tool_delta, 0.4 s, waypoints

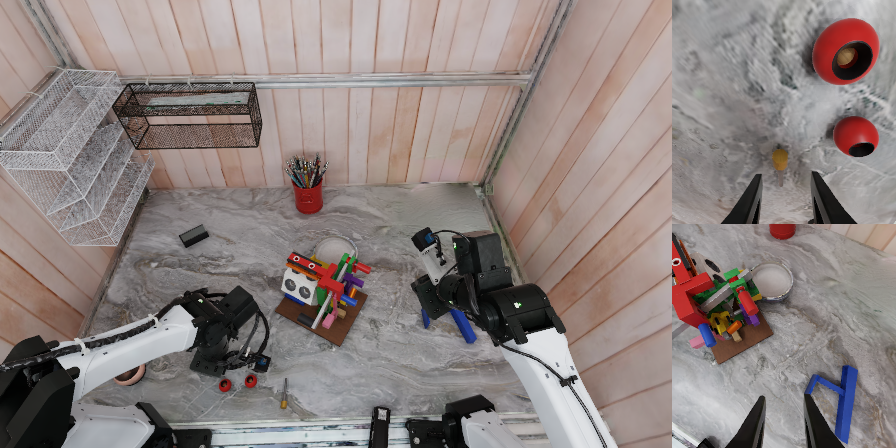R 164 617 353, -33 74 58, 86 -1 51, 26. L -270 820 278, -16 98 8, -23 4 -97, 34. Camera 858, 0 77 63, 100 1 0

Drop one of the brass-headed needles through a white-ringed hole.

R500500500500500500501 L502492515504501500501
